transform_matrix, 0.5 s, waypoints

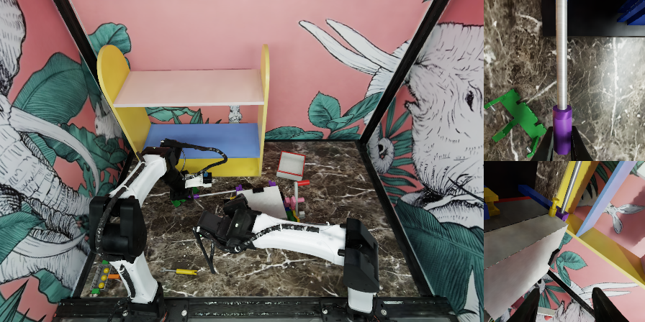R 269 30 211, 87 -15 -48, 49 40 77, 50. L 349 224 123, 4 -28 -96, -99 -15 1, 15. Camera -112 36 878, 64 0 -77, -1 -100 0
right matrix: -0.077 0.493 0.867 0.269 0.903 0.403 -0.149 0.030 -0.422 0.771 -0.476 0.211; gripper: 0.050
left matrix: 0.142 -0.989 0.036 0.349 -0.947 -0.147 -0.285 0.224 0.287 0.006 -0.958 0.123; gripper: 0.015

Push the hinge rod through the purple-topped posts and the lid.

right matrix: -0.076 0.495 0.866 0.268 0.905 0.399 -0.149 0.030 -0.419 0.772 -0.478 0.211
left matrix: 0.136 -0.990 0.041 0.353 -0.946 -0.142 -0.292 0.201 0.294 0.000 -0.956 0.124; gripper: 0.000
